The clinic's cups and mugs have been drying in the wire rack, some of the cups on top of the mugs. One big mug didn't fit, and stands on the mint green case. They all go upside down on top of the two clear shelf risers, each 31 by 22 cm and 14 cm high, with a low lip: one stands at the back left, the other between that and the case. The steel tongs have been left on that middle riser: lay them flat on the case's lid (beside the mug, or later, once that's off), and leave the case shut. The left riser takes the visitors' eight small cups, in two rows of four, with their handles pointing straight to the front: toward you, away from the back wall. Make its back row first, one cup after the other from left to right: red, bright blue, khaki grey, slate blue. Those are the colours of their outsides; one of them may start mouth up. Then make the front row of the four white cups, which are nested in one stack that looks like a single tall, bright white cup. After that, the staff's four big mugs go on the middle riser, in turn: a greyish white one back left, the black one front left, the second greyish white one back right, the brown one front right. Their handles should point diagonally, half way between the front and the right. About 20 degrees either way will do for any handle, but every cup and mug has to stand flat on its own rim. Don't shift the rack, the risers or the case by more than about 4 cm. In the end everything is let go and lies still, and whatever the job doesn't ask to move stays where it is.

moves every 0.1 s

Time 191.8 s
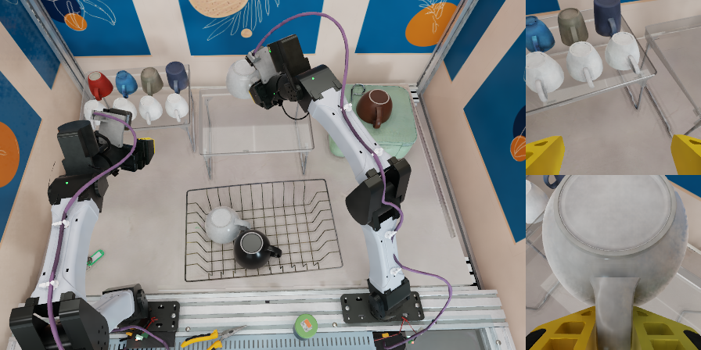C561 R495676411453569555575498567016 L424678376520550584597499477070

R463546504495483498490
R481554500493491497490
R489543495493494499490
R490530495495495500490
R490512496499495503490
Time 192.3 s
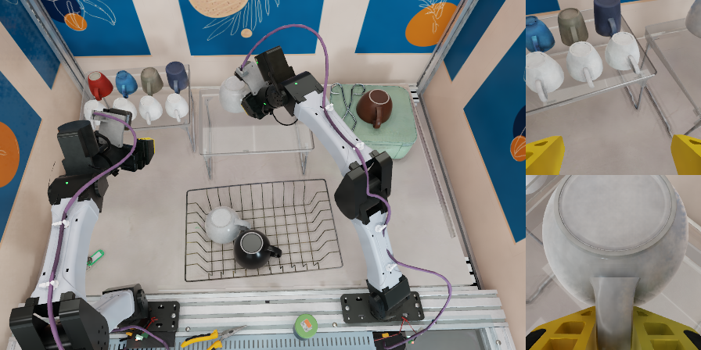C561 R491689412454574548571498571016 L424678376520550584597499477070

R489505498500495504490
R490506496499495503490
R491504494499495503490
R491504494499495502490
R492503493498495502490
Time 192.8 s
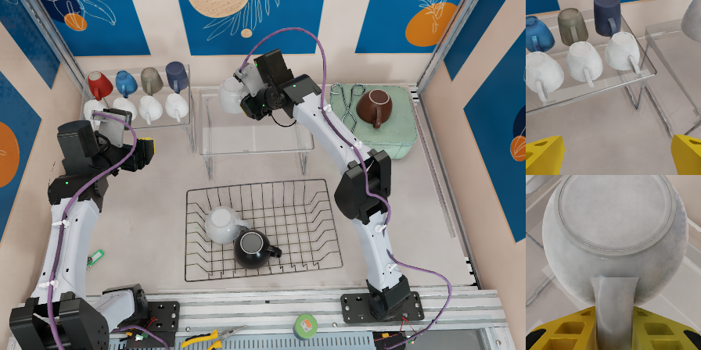C561 R490691413453574548570498572016 L424678376520550584597499477070

R493497494499496503490
R495496496499497502490
R498496498
R500497499
R501497500
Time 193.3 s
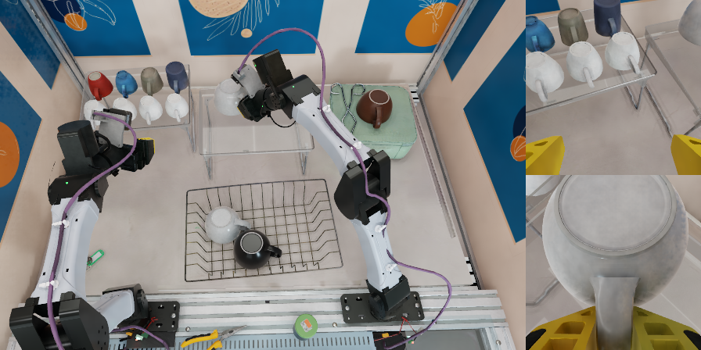C561 R488691412449573545567500574016 L424678376520550584597499477070

R502497500
R502497500
R501497500
R501497500
R502498500
hold
R502502500
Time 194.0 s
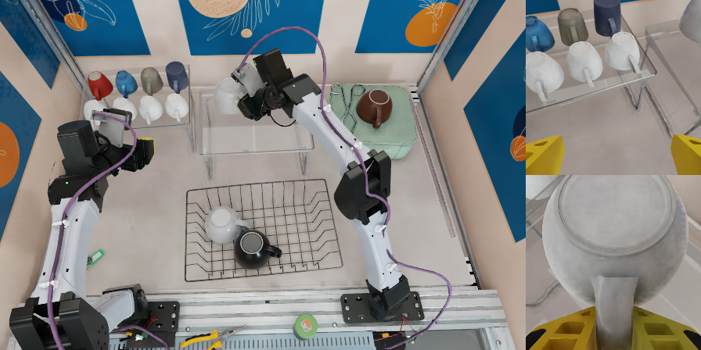C561 R488690412449573546567500574016 L424678376520550584597499477070

R502502500
hold
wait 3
R501498504504500502490
R500495506508501504490
R500502506508500504490
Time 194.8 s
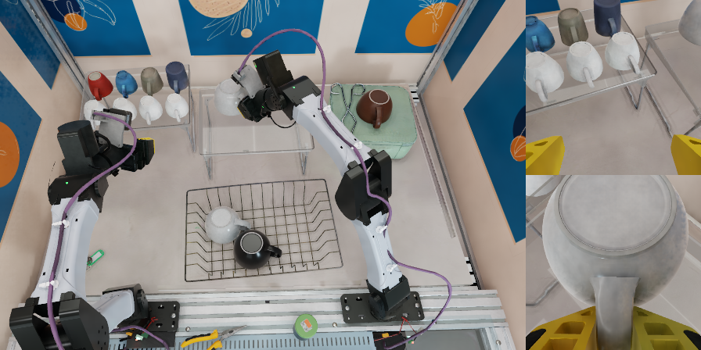C561 R488692411449573546567500574016 L424678376520550584597499477070

R500506505507500504490
R500505505506500504490
R500505503504500503490
R500509501501500501490
R498512500499500500490
